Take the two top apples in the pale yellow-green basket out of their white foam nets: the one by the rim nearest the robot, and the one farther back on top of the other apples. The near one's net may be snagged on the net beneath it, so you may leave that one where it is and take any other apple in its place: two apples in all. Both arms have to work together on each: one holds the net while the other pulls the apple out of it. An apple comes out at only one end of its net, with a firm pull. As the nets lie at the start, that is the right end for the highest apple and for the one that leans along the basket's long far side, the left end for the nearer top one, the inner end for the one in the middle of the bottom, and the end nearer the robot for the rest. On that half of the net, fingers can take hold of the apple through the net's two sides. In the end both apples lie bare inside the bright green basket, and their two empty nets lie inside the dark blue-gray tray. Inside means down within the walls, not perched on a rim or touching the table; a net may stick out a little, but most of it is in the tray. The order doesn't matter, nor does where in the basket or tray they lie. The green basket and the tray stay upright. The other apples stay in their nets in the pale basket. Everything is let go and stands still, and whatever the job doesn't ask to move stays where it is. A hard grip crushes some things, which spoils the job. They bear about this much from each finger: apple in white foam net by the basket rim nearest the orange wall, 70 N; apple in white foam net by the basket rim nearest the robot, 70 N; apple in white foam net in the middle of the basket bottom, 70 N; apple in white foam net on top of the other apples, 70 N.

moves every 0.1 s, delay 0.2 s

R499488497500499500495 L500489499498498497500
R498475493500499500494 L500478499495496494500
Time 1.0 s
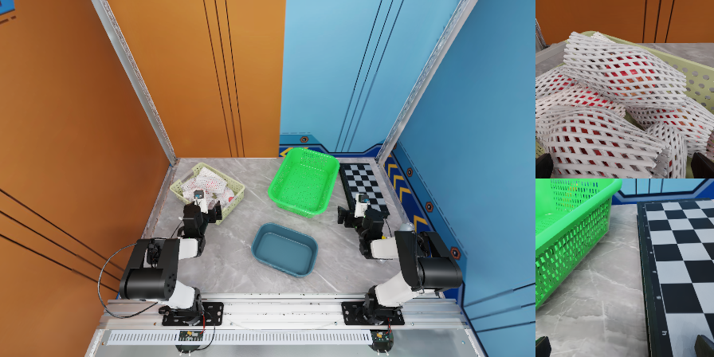C549 R590704383501539592600503498100 L435697386497532595600502502099

R495452488502497500500 L498459499492493490500
R492435485503496500500 L497441503491489486500
R482443487501495500500 L497450504490489485477
R474460489497494499500 L496474502487489485477
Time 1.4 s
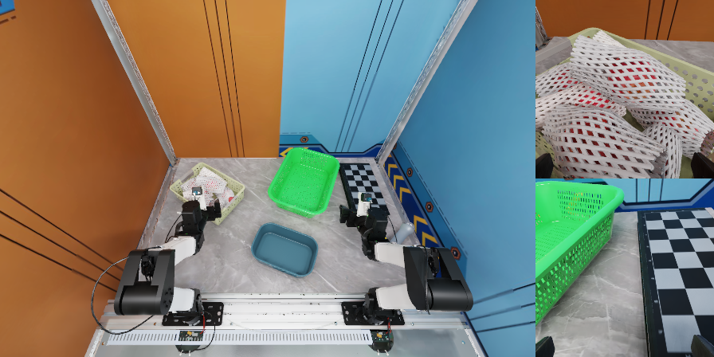C549 R590695380500537593600503499095 L435691386496537593600498505099

R468480489493493499500 L495499498483489485487
R479495491492496499500 L496507497486491489500
R477495495496497499500 L496501500490491489500
R470494499500497499500 L496495502493491489500
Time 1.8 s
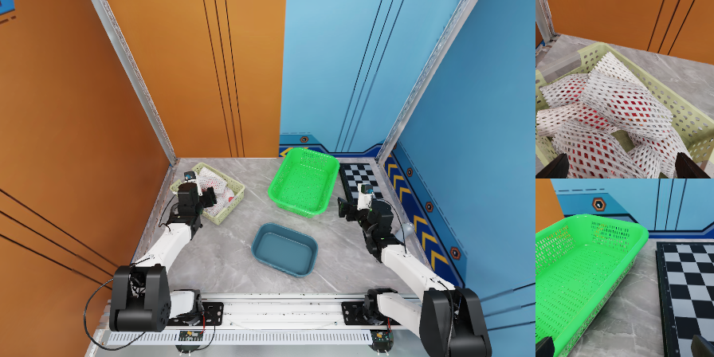C549 R581680377492534594600503508095 L435680388493547588598486515077

R459491502502495499500 L496490506494490488500
R470488505504498500500 L496487507496492490500
R473486508505499501500 L497488507496492490500
R470484509507500501500 L496490506495491490500
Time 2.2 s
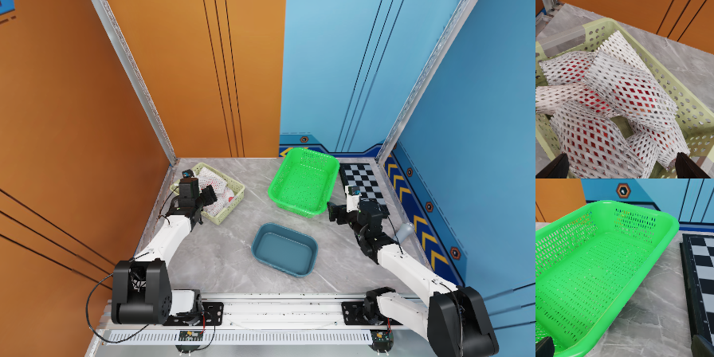C549 R570682375485539591599501516095 L434682388493557582595479523077

R460483510508497502500 L496490507494490488500
R468481510508499502500 L496490507496492490500
R470479511508499503500 L495490506496492490500
R467478512509499503500 L495492506495491489500
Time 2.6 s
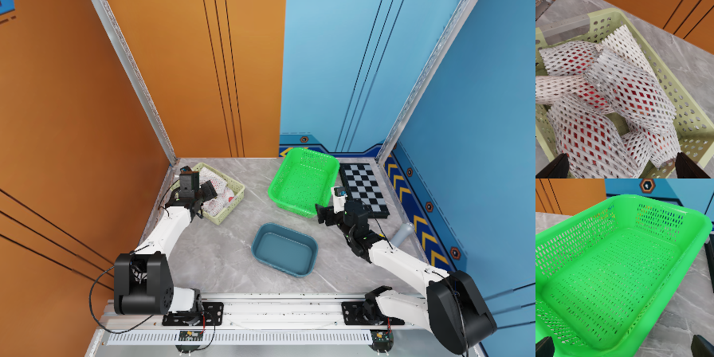C549 R558684375480540589598499522095 L434681390492564576591474532077

R458479512509497504500 L495490509494490488500
R467481510508498504500 L496490508496492490500
R468481510508499504500 L496492507496492489500
R465479510509499504500 L496493506495491489500
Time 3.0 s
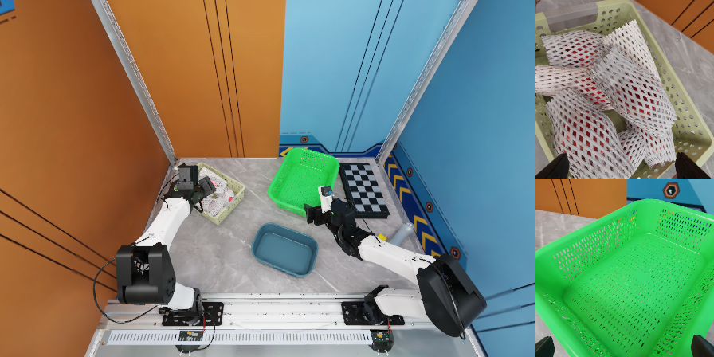C549 R547684376475539589596498528095 L434681391493571570586469540077

R456481510509497504500 L495492509494491488500
R465482509508498504500 L496492509496492490500
R466482510507498504500 L496493507495492490500
R463481510508498504500 L496494507494491489500
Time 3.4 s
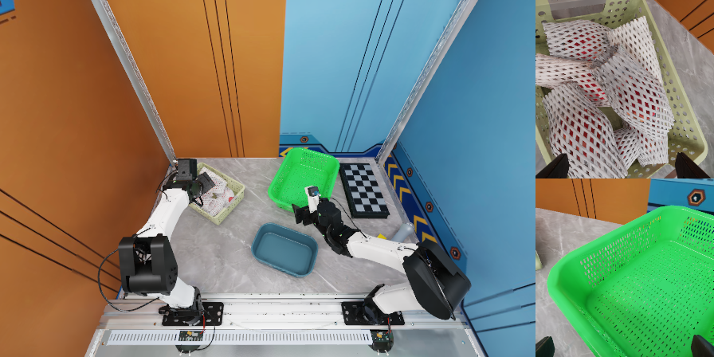C549 R535685377470537588594496533095 L433680393495576565580464548077

R455482510508496504500 L495493509494491488500
R464484508507497504500 L495494507495492490500
R465485508506498504500 L496495505495492490500
R462483508507497504500 L497495506494491489500
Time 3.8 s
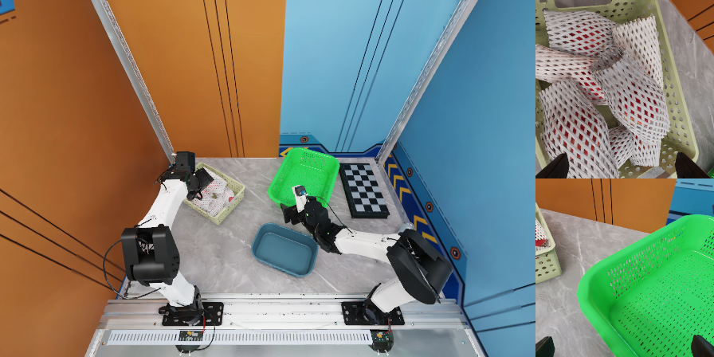C549 R523685379465534587592496538095 L432680396498581559573461556077

R453484508507496503500 L496494509493490488500
R463486506506497503500 L496494507495492490500
R464487507506497502500 L496496505494492490500
R463487507506496502500 L497496504493492489500
